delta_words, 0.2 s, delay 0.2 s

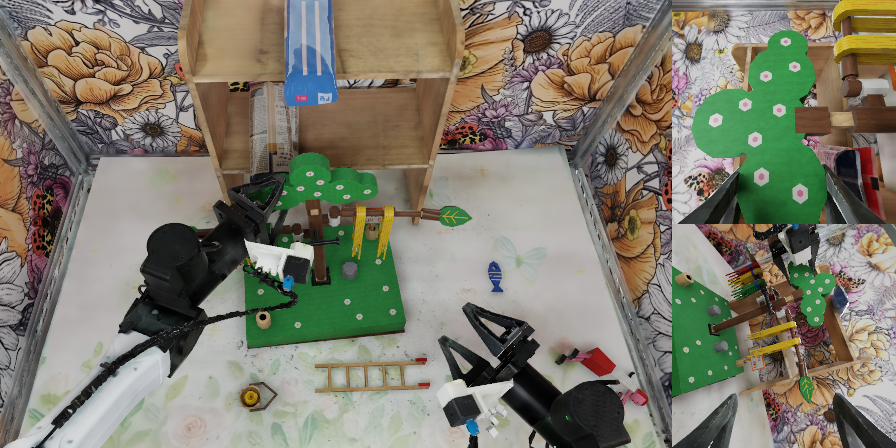R 175 666 244, -67 -1 74, 25 -94 22, 78. L -78 594 417, 62 -2 79, 1 100 2, 60. Camera 926, 1 85 53, 100 -1 0

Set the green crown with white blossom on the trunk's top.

R right 0 close 1 L right 3 down 8 near 1 tipnear 1 tipleft 1 close 10
